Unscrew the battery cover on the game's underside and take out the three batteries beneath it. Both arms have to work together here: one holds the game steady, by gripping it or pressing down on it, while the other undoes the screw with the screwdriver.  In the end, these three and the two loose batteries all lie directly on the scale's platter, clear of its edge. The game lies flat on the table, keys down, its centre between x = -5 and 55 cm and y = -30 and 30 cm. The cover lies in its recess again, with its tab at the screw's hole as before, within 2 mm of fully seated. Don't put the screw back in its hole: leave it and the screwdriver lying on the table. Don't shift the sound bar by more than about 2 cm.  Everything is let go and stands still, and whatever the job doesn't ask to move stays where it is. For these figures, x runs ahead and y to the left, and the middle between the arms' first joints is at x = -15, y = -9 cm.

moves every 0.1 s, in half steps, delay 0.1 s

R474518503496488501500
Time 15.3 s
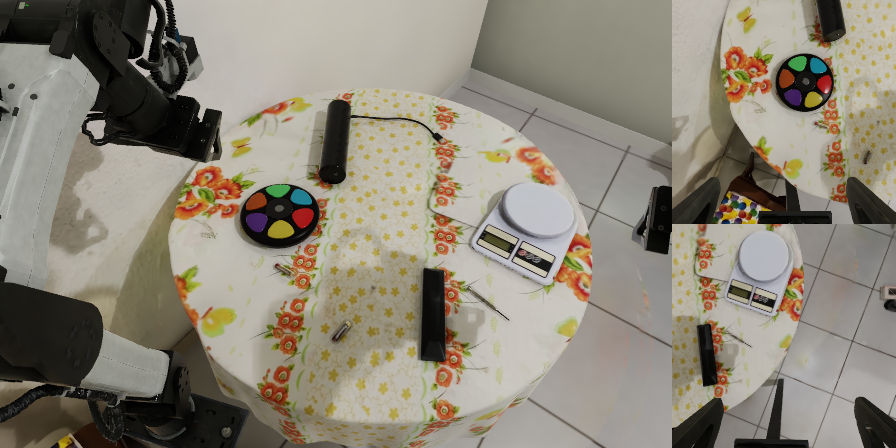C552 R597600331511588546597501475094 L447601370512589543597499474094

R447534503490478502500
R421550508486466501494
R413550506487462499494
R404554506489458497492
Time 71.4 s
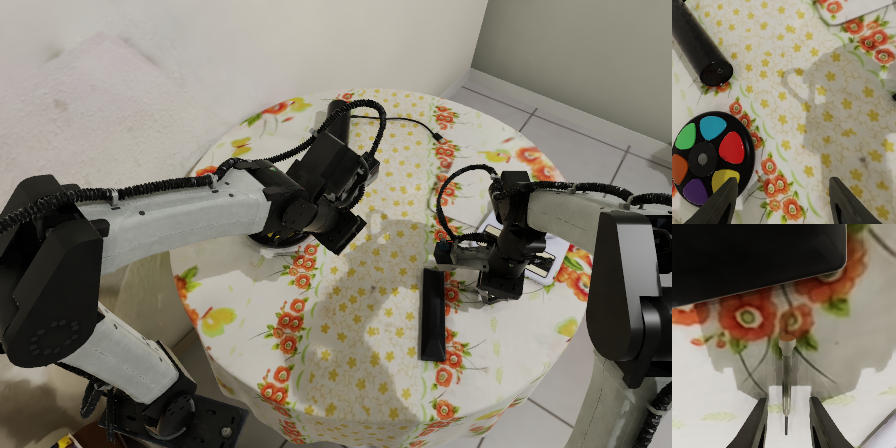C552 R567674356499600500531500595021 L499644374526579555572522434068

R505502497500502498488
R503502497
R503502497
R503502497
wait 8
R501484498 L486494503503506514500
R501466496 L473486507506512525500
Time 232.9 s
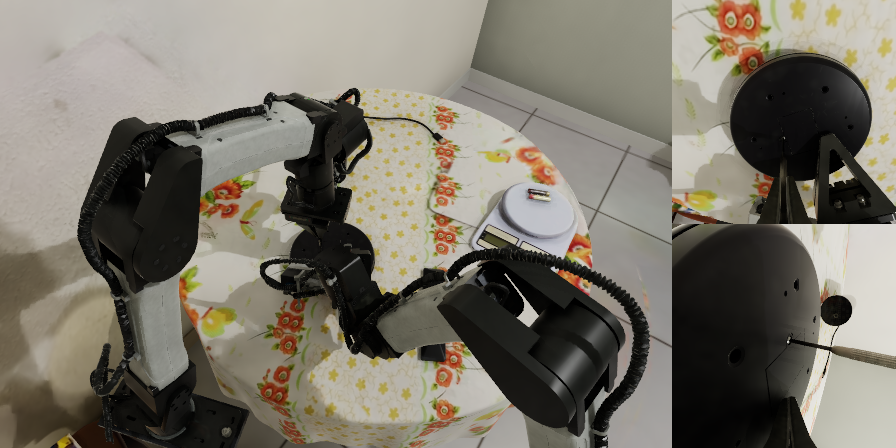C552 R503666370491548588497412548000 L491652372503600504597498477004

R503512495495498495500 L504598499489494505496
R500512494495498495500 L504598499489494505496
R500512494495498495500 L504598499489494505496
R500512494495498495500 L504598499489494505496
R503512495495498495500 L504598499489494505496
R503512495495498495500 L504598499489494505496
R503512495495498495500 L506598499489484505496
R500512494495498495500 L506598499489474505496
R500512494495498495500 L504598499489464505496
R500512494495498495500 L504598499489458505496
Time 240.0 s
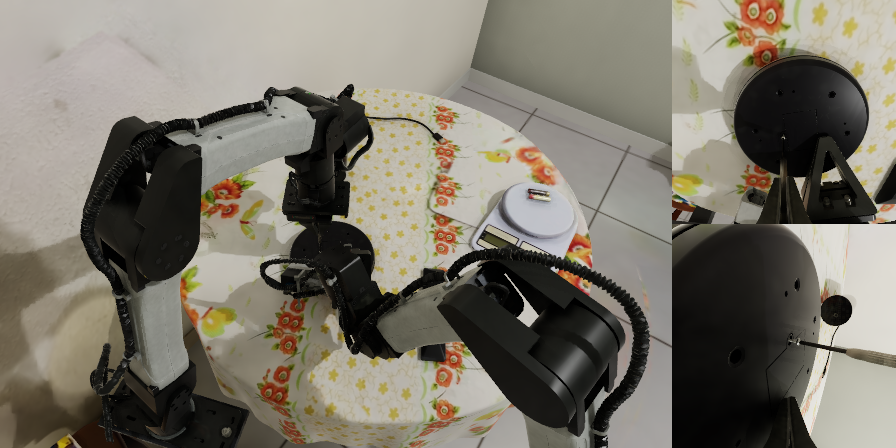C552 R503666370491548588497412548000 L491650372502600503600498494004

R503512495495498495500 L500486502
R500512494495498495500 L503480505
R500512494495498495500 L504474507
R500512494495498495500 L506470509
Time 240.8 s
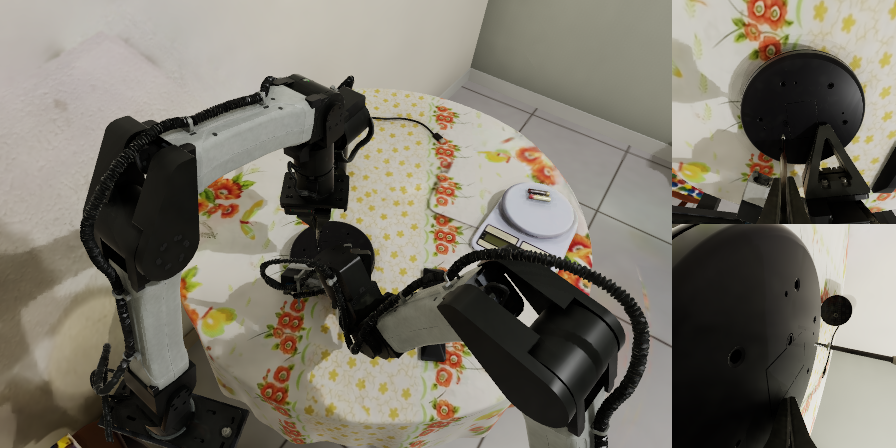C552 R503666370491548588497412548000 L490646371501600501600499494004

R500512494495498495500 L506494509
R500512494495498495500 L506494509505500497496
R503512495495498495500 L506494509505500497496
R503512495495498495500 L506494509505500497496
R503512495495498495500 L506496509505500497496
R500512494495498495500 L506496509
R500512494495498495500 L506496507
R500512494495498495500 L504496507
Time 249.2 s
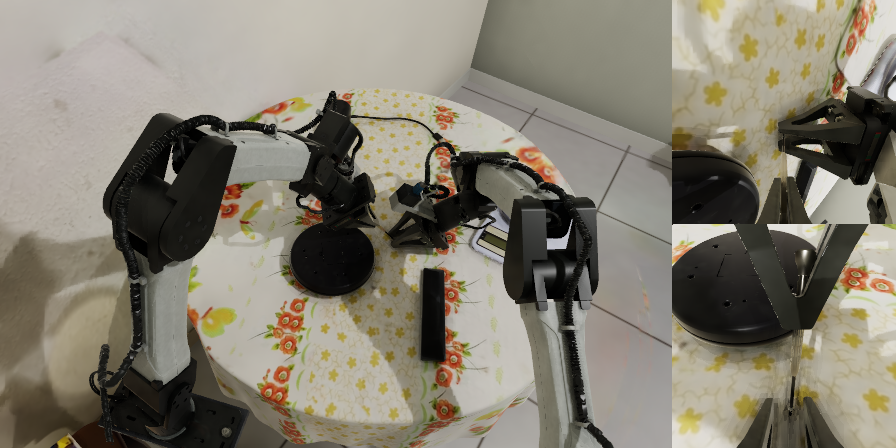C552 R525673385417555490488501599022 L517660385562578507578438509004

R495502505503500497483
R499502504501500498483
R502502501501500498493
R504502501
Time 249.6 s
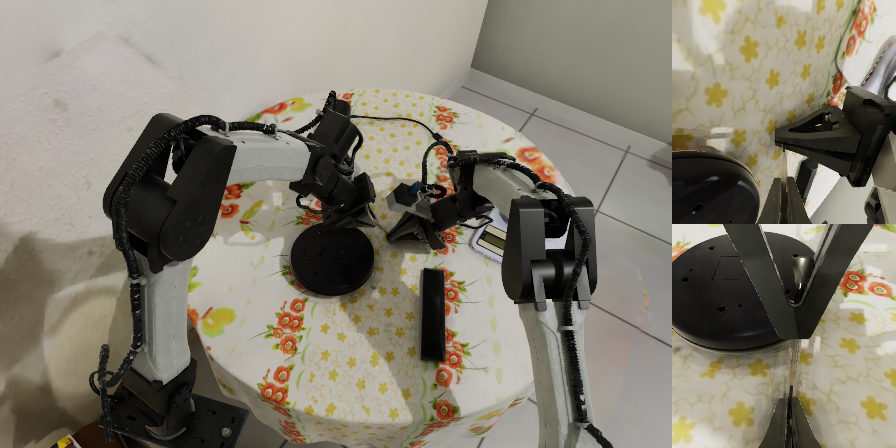C552 R524673385417555490488500599004 L517661385562578508578438509004

R504502501
R504502501
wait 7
L496496499
L491492498
L483482498
L476472496
L469456491
L461440491
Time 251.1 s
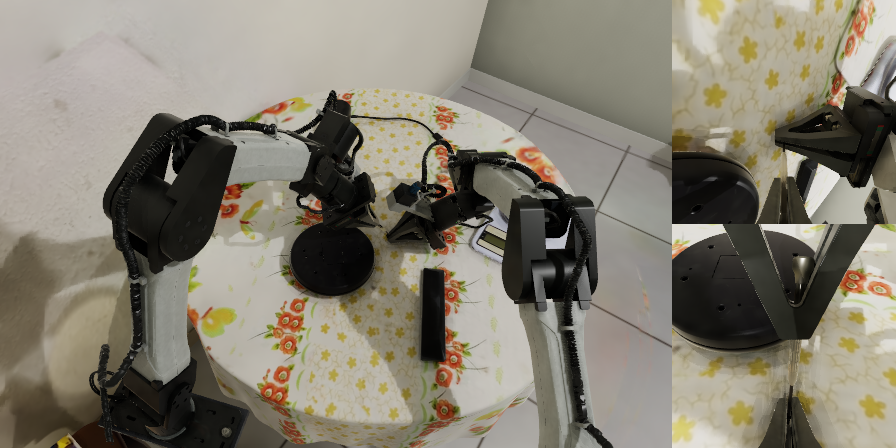C552 R524673385417556490488499599004 L517660385562578508578438509004

L461418491
R506510500 L466402490500502500496
R515518502 L444398475499502513496
R521528501496502493500 L417396459500502523496
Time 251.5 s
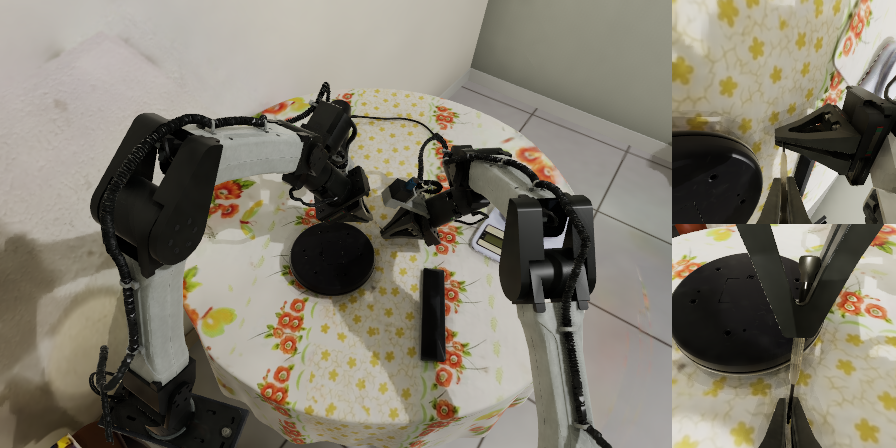C552 R520669385416553490486497599004 L513655385560580507579440510004

R523538502496502491500 L380412440497502536496
R510526499494502500500 L354448430494502549496
R492518494493500506508 L360498434493502545496
R484510494495498505508 L372524444494502534496
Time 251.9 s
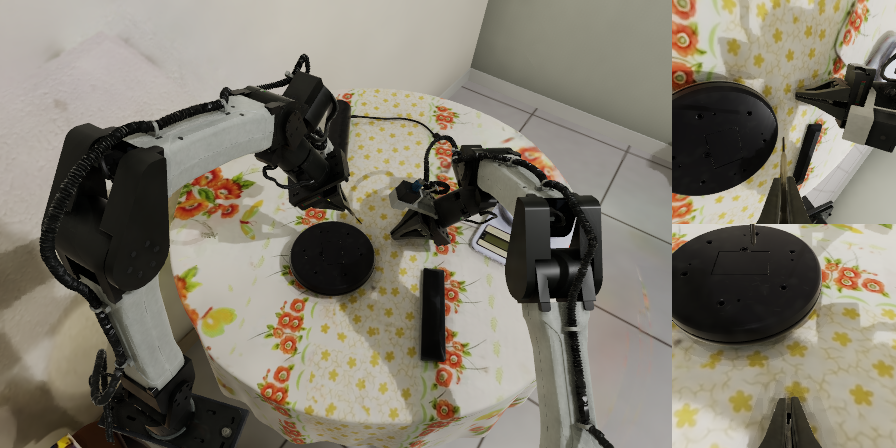C552 R526673386419558491489499599006 L498642377547588507587452510004

R489488497498498507505 L408542453493502522496
R495474495497498505500 L439548464494504516496
R499460494495498505500 L468532479497504511496
R502446491495498505500 L477514491500504508496
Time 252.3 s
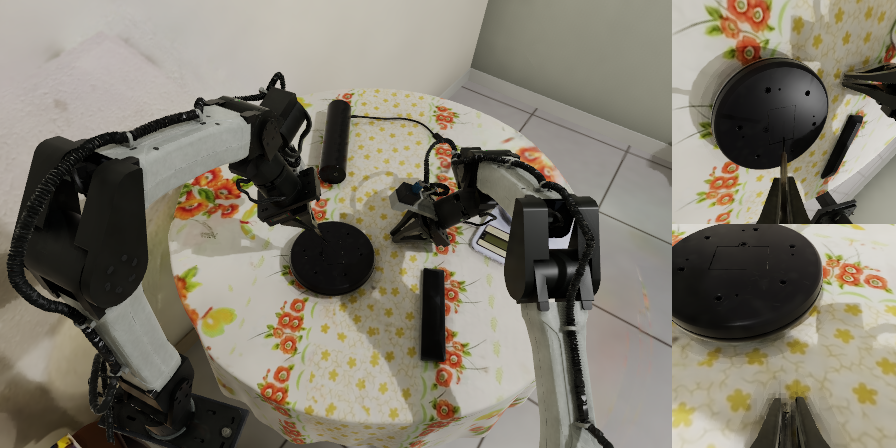C552 R526672386419558491488498599011 L488648371540592503591460512004

R502430491495500505500 L484502502503502505496
R498420490495500505500 L484500502503502505496
R477408481497500503514 L484500502
R458396473499500502514 L484500502
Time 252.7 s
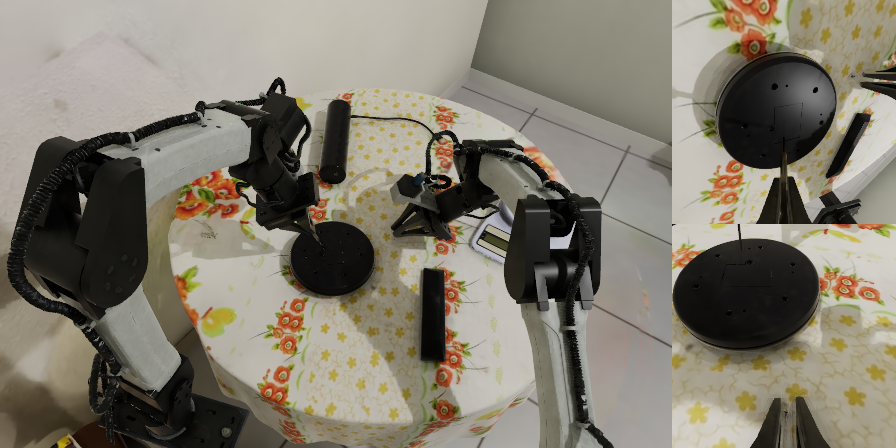C552 R526667386419558490487499599017 L488648371539592503591461511004

R420388495510510508535 L486500501
R380376522525518510528 L489498499
R366408501523512511527 L493498498
R369442471517504510513 L495498495
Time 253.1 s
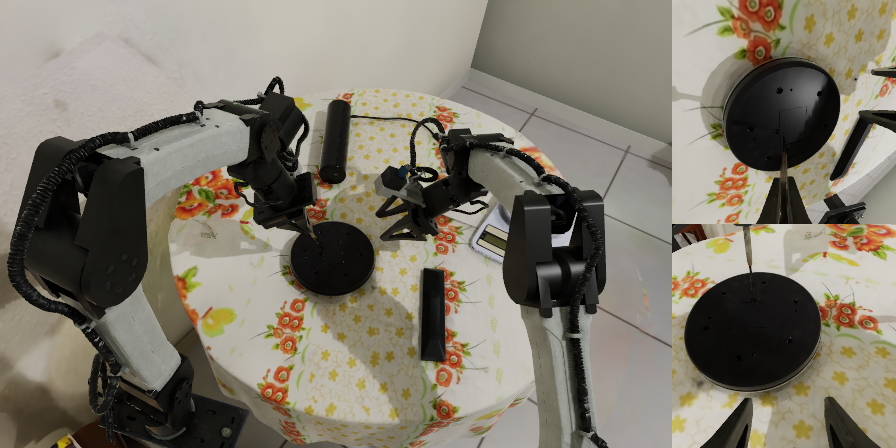C552 R512659383418558494490496599058 L486648372538592504592462510004

R405488444500500506507 L497498497
R432514435492498502500 L499500496
R463496466 L499502496
R480468495507504504500 L499504496
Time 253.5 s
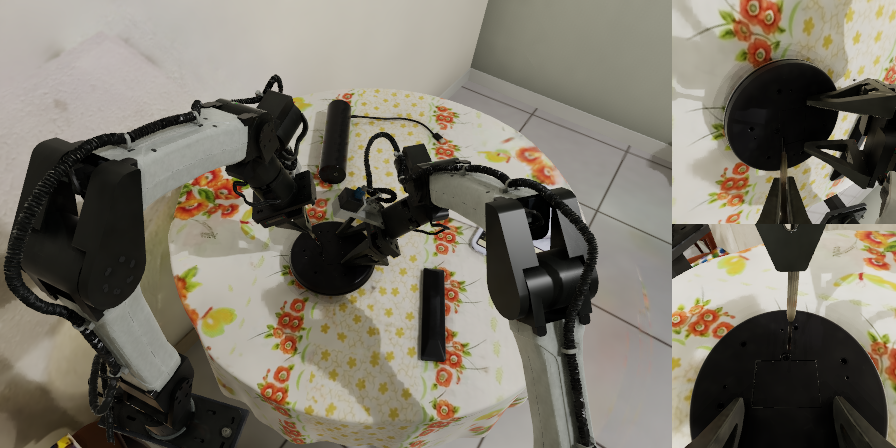C552 R500665372419557487486502599064 L486648372538592505592462510004

R490464501505504503500 L499502496
R492464500 L499502496
R491464498
R491464498
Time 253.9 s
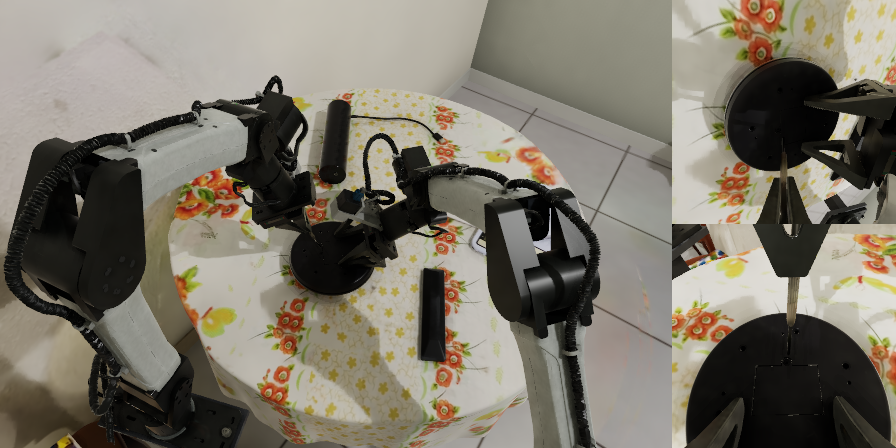C552 R499665372418556488487502599064 L486648372538592504592462510004

R494466500
R495468503507500502500
R497476505506500500500
R499490504
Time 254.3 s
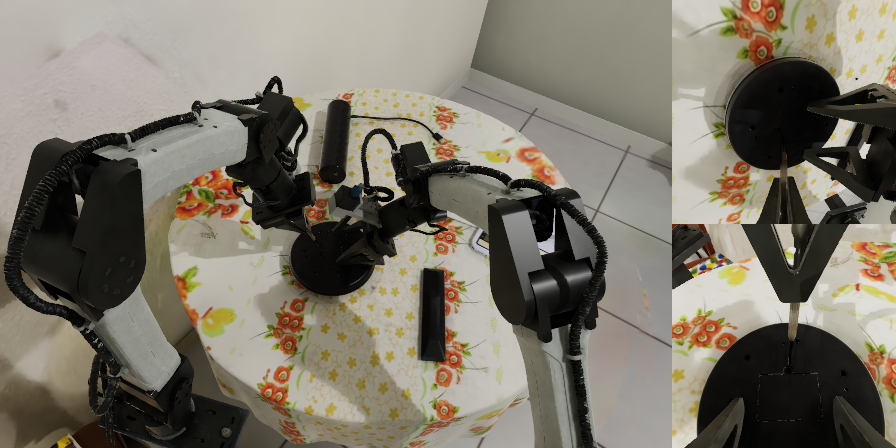C552 R498660372418556490488501599064 L486648372538592504592462510004

hold
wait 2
R494506501 L500502500
R492510500
R492512500 L500502500
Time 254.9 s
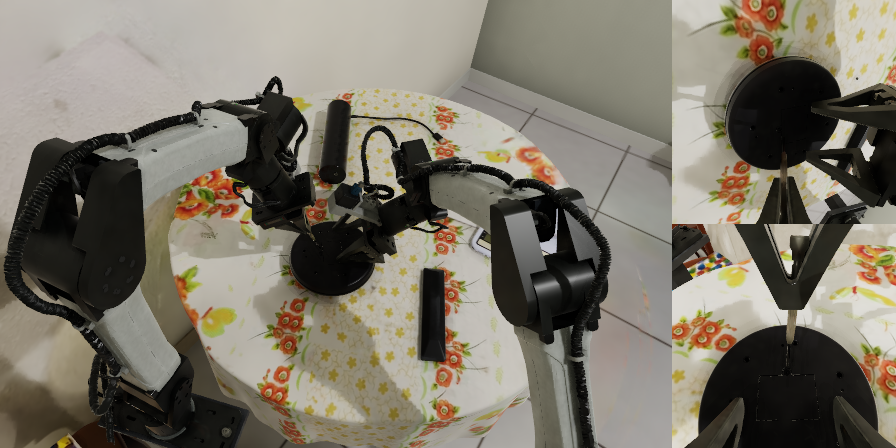C552 R498660372418556490488500599064 L486649371538593504592462510004

R492516500 L502506501
R492522500 L502510501
R496524499 L502510501
R497528497 L503510505
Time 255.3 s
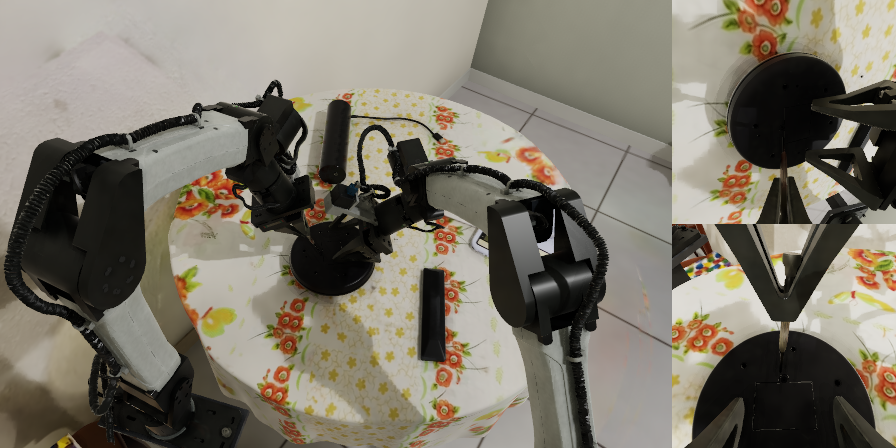C552 R496660372418556491487498599064 L485650370537593502592463511005

R501534496 L504512509
R503534495494502500500 L505508511
R502532493494500500500 L507506513505500497496
R502530493494500500500 L507502513505500497496
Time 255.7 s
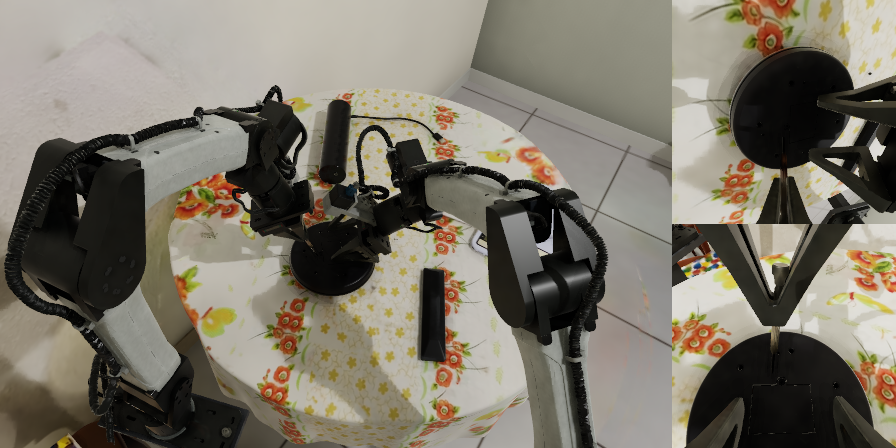C552 R496661372418556491488497599064 L485651369537593501592463511005

R502528493494500500500 L507502513505500497496
R502528493494500500500 L507500513505500497496
R502528493494500500500 L507500513505500497496
R502526493494500500500 L505500511
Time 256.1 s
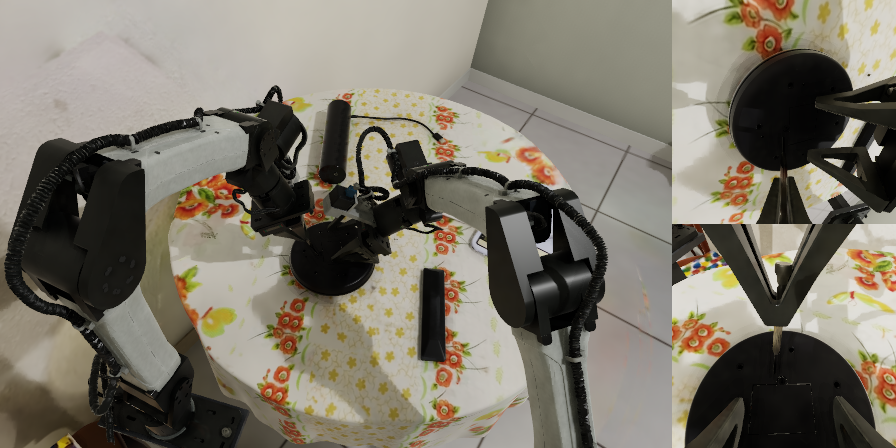C552 R496661372417556491488497599064 L485651370537593502592463510005

R501522496494500500500 L504500507
R501520498 L503500503
R501518498
R500510498
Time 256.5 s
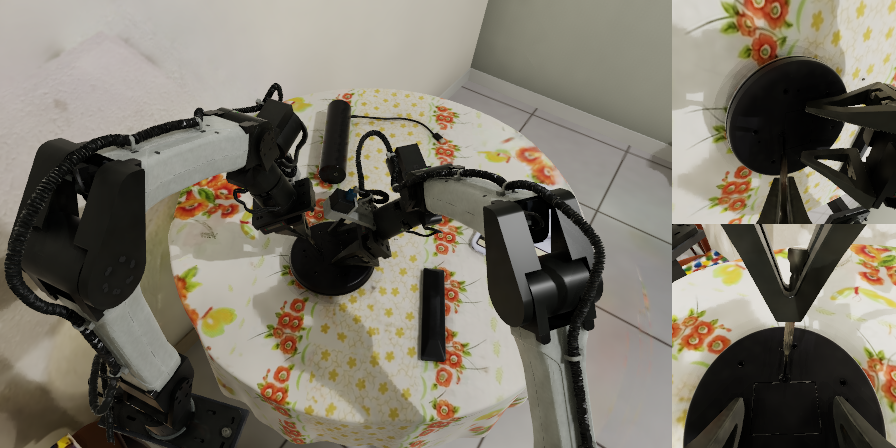C552 R496663372418556491488499599064 L486651371538592504592462510005

hold
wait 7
L500502500
L500504500
L500504500
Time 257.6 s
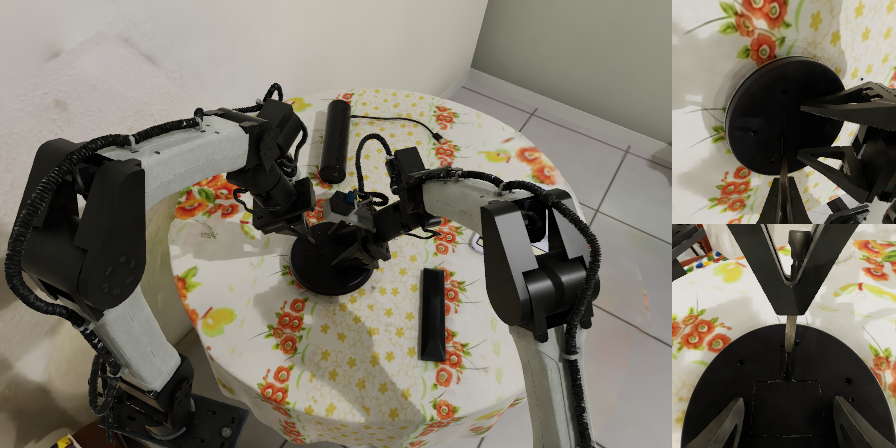C552 R496664372418556490488500599064 L486651371538592504592462510005

L498506500
L498506500
L500508502
L500508502
L500508502
L500510502
L500510502
L500510502
L502508501
L501508504
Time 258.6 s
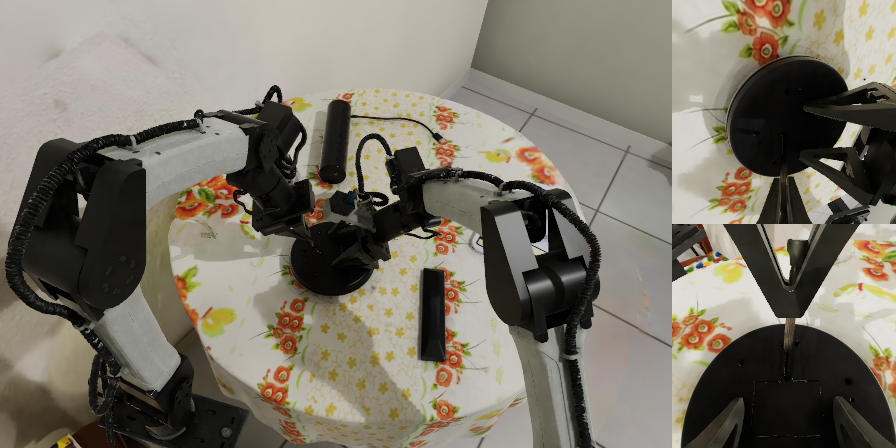C552 R496664372418556490488500599064 L486652371538592504592462510005

L503508503
L502510501
L500508502
L500506500
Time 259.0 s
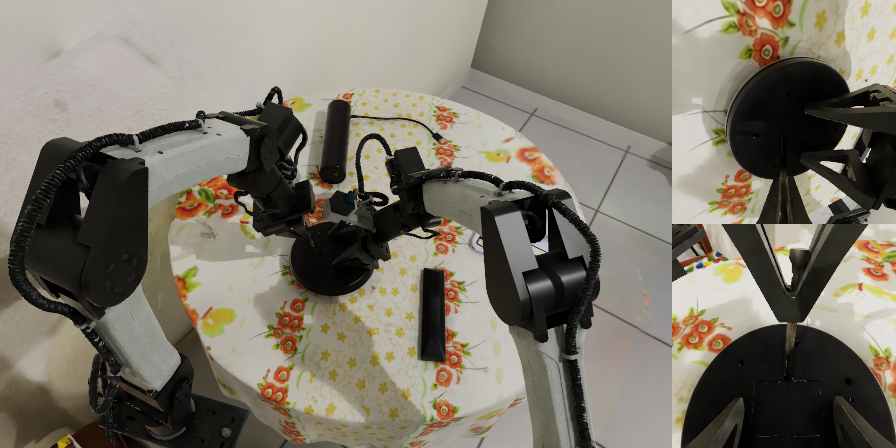C552 R496664372418556490488500599064 L486653371538592504592462510005

L500504502
L500504500
L500504500
hold
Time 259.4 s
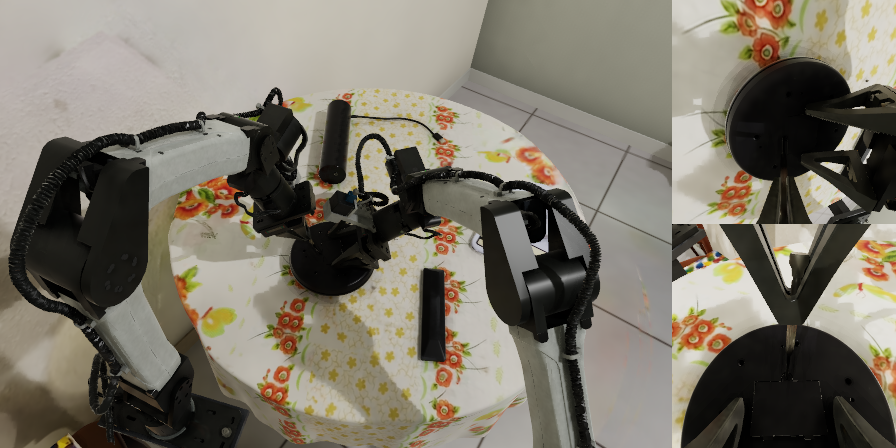C552 R496664372418556490488500599064 L486653371538592504592461510005

hold
hold
hold
hold
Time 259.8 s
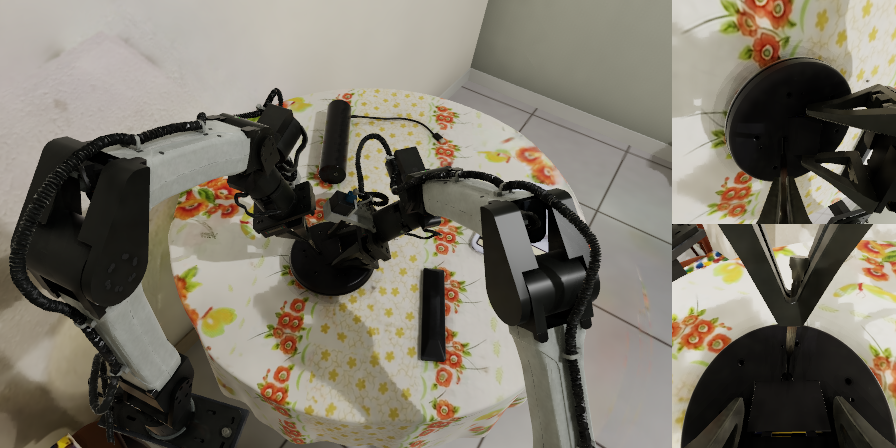C552 R496664372418556490488500599064 L486653371538592504592462510005

L500504500
L500508500
L500510500
L500510502
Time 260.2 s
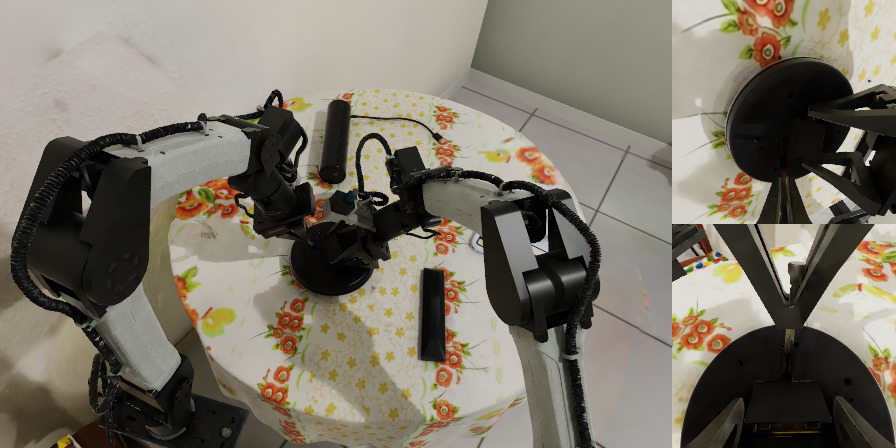C552 R496664372418556490488500599064 L486654371538592504592461510005

L500506500
L498504500
hold
hold
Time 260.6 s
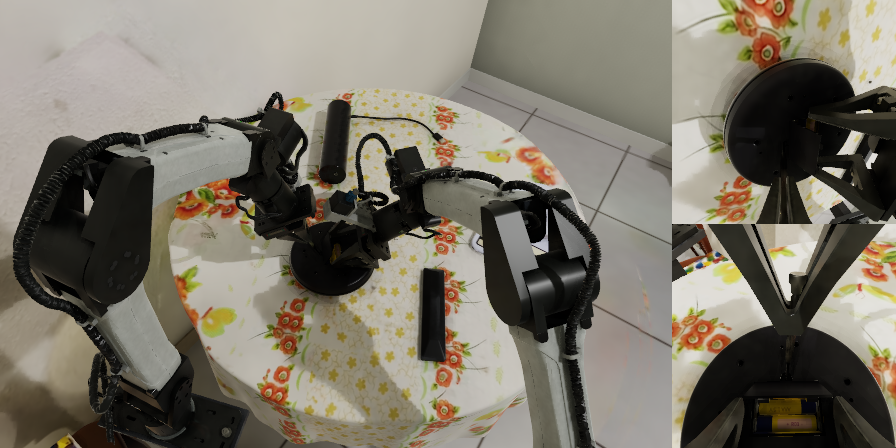C552 R496664372418556490488500599064 L486655371539592504592461510005

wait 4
L498496499
L496492499
L496486499
L496482499
L496478501
L494472501
L494468501
L494464501
L494466501
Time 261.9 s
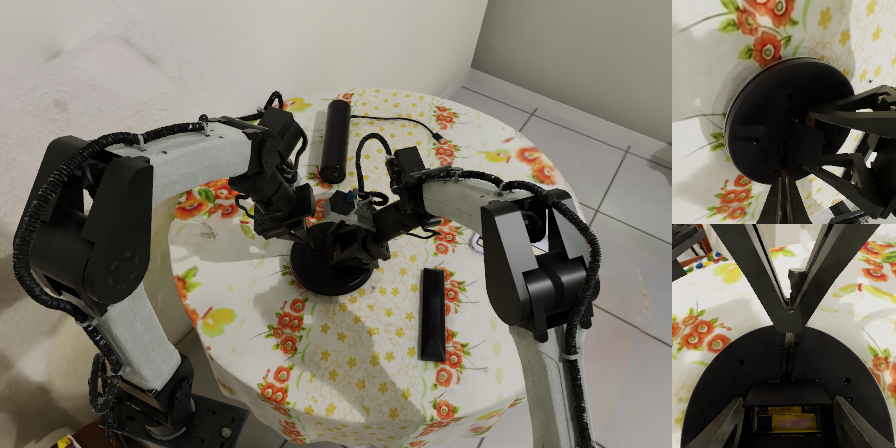C552 R496664372418556490488500599064 L486655371539592503592461510005

L497470503
L497472503
L497472503
R500500500500500500477 L497472503
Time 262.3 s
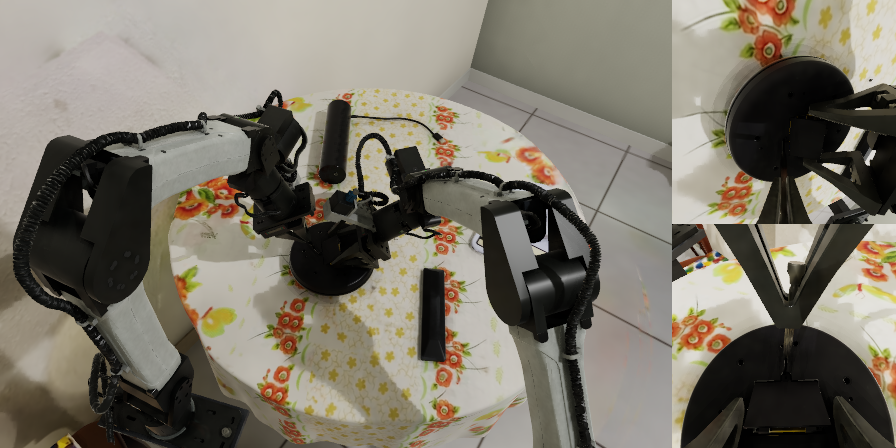C552 R496664372418556490488500599064 L486654371538592503592462511005

R500500500500500500477 L497472503
R500500500500500500488 L499476502
R500500500500500500492 L499480502
R500500500500500500492 L501486504
